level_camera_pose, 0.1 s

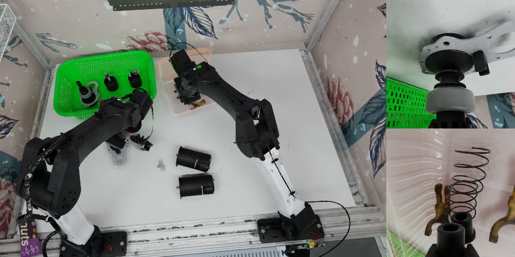R -49 797 551, -22 91 35, 40 42 -82, 27. L -286 755 355, -58 80 18, -30 -1 -95, 26. Camera 847, -1 89 45, 100 1 0
R488699388478591535540542418027 L428689339442580518470499405026

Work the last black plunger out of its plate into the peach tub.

R488699388478591535540542418000 L429689339443580517470499405000
